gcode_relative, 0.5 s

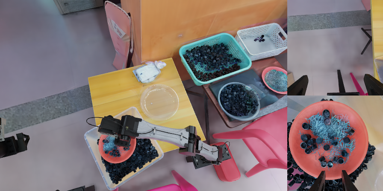R 197 37 132, 1 19 -98, 89 -45 -7, 29. L 275 445 272, 45 0 -89, -1 -100 0, 92. Camera 51 -28 966, 37 -10 -92, -26 -96 0

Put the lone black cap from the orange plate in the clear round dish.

T1 G91 G1 X-9.8 Y12.4 Z-12.7 A0.0 B-0.2 C-1.1 S29.1
